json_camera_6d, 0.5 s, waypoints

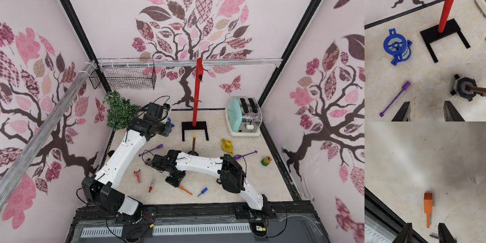R -26 329 798, 8 70 71, 53 -63 57, 29. L -85 31 776, 26 4 97, 92 30 -26, 38. Camera 894, -1 -65 -76
{"right": {"position": [-0.026, 0.329, 0.798], "rotation": [-0.846, -0.328, 0.420, 0.527, -0.629, 0.571], "gripper": 0.029}, "left": {"position": [-0.085, 0.031, 0.776], "rotation": [0.304, -0.952, -0.037, 0.918, 0.303, -0.258], "gripper": 0.038}}

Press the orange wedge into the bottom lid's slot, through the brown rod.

{"right": {"position": [-0.021, 0.331, 0.801], "rotation": [-0.842, -0.313, 0.439, 0.528, -0.646, 0.551], "gripper": 0.031}, "left": {"position": [-0.085, 0.031, 0.777], "rotation": [0.304, -0.952, -0.037, 0.917, 0.303, -0.258], "gripper": 0.039}}
